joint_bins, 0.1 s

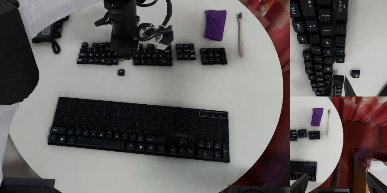R joints -13 78 98 -84 -7 -10, 280 -354 295, 45 2 -89, -1 -100 -3, 92. L joints -34 136 119 -75 0 56, 378 55 45, -1 2 -100, -100 -1 1, 16. Camera 26 -13 535, 42 3 -91, 3 -100 -2

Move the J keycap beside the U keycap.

128 128 128 128 128 128 255 128 128 126 129 128 128 36
